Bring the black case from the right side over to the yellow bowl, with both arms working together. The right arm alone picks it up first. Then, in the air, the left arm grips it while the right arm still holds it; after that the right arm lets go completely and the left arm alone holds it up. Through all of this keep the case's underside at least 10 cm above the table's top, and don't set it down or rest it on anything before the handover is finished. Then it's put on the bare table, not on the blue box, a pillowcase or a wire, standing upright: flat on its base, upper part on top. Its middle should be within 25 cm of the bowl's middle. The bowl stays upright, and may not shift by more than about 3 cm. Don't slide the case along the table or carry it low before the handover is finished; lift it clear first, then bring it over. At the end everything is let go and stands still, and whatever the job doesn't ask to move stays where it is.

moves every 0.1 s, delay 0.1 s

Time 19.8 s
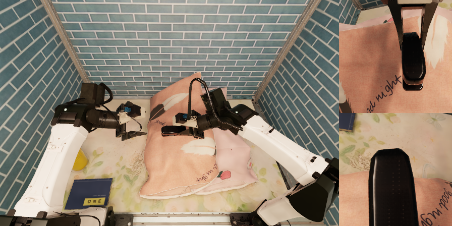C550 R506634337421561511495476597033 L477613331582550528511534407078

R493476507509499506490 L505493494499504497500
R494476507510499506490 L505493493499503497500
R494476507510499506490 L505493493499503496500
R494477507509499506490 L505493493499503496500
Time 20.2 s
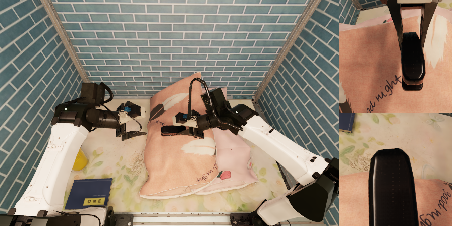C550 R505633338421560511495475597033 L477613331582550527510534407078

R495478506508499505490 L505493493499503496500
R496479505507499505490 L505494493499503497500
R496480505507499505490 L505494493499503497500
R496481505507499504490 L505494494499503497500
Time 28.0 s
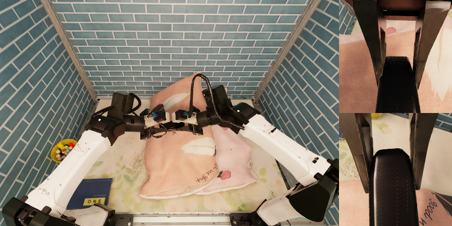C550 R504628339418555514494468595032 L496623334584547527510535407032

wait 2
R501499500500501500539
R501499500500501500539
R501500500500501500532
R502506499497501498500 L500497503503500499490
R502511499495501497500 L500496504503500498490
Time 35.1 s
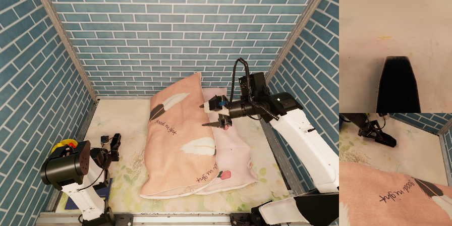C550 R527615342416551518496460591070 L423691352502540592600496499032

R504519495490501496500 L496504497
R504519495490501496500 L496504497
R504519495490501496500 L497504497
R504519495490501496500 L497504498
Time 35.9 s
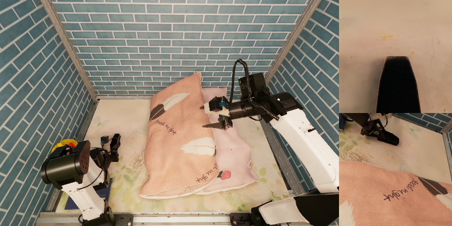C550 R528616341416552517495462593070 L423691352502540592600498499032

R502514499494500498500 L497504498
R501513500494500498500 L498504498
R501513500494500498500 L497504498
R501513500494500498500 L497504498
R501513500494500498500 L498504498
R501513500494500498500 L498504498
R501513500494500498500 L497504498
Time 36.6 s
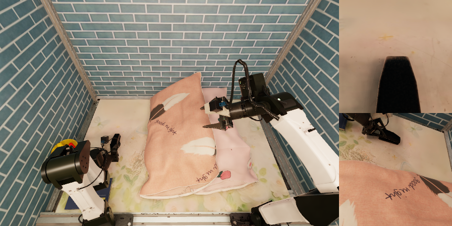C550 R528616340416552516495463593070 L423691352502540592600498499032

R501512501495500498500 L497504498499498500538
R501510501496500499500 L497504498499498500538
R501506500 L498504498499498500532
R501503499 L499503498
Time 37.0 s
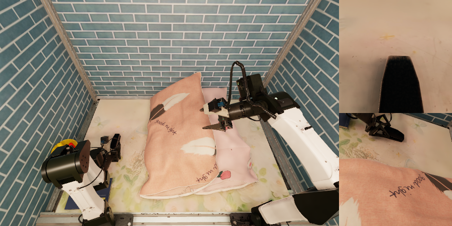C550 R528619341417554515495467594070 L423691352501540592600498499068

R500503499 L499503498
R500503499 L500503498
R500503499 L500503498
R500503499 L500500496
R500503499 L500496494
R500503499 L500481487
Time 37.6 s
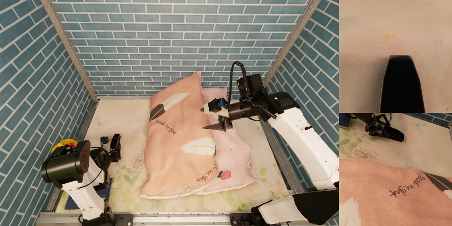C550 R528619341417554515495467594070 L423691351501540592600498500069

R500503499 L499467482
L500460476
L503466472495500498500
L506489473489501496500
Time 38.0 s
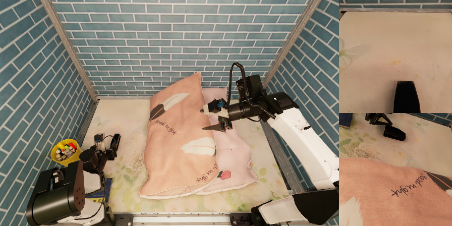C550 R528620340417554514495468595070 L421674348497530595600502503069

L507507476485502495500
L507522483484502494500
L506521490487502495500
L505512496492502497500
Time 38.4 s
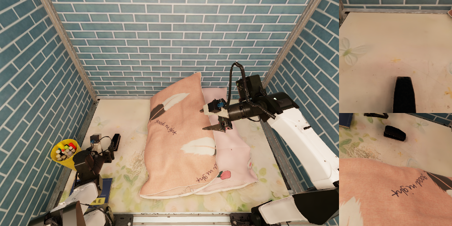C550 R528620340417554514495468595070 L421671342497536593600500503069

L503504499496502498500
L502500500
L502497501
L502497502
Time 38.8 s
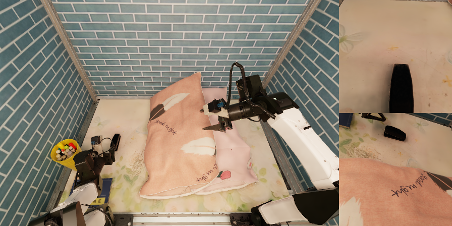C550 R528620340417554514495468595070 L422674341499540591600498502069

L502497502
L502496502
L502496502
L502497502
L502496502
L502496502
L502496502
L502496502
L502496502
L501496502
L501496502
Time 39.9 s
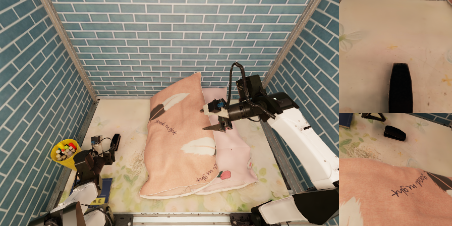C550 R528620340417554514495468595070 L422673341499541591600498502069

L501498501
hold
hold
hold
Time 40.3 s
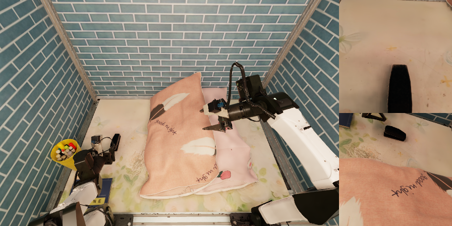C550 R528620340417554514495468595070 L422673341500541591600498501069

hold
hold
hold
hold
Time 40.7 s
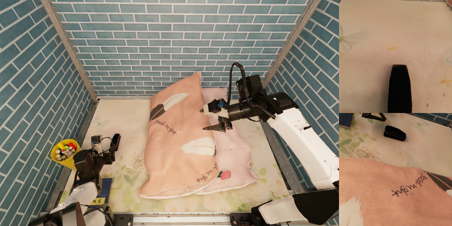C550 R528620340417554514495468595070 L422673341500541591600498501069

hold
hold
hold
hold
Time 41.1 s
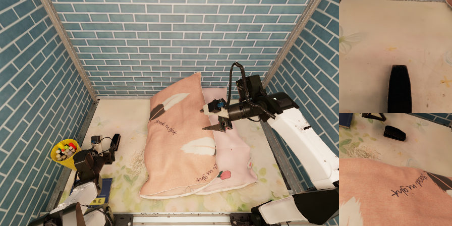C550 R528620340417554514495468595070 L422673341500541591600498501069

hold
hold
hold
hold
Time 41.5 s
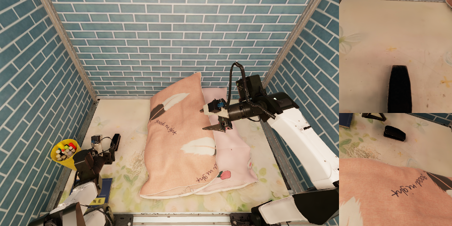C550 R528620340417554514495468595070 L422673341500541591600498501069

done
